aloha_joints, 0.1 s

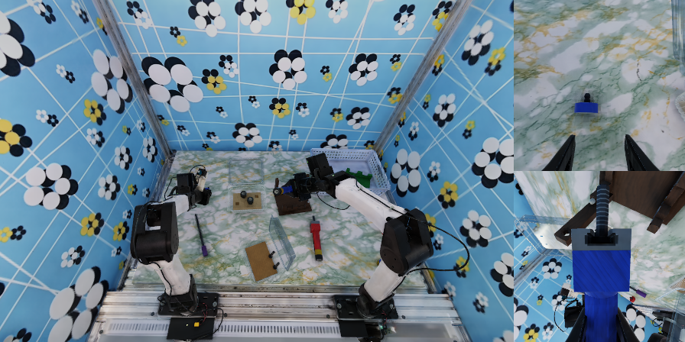R joints 25 99 78 -31 -30 100, 374 -42 177, 29 67 -69, -82 -21 -54, 26. L joints 6 101 53 -1 15 16, 434 313 59, 65 -18 -74, -26 -97 0, 43. Camera -124 65 896, 64 1 -77, 1 -100 0
[0.111, 1.764, 0.918, -0.018, 0.268, 0.282, 0.45, 0.431, 1.735, 1.365, -0.547, -0.516, 1.739, 0.27]

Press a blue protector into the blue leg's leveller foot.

[0.137, 1.805, 0.952, 0.017, 0.301, 0.300, 0.46, 0.431, 1.735, 1.365, -0.547, -0.516, 1.739, 0.00]
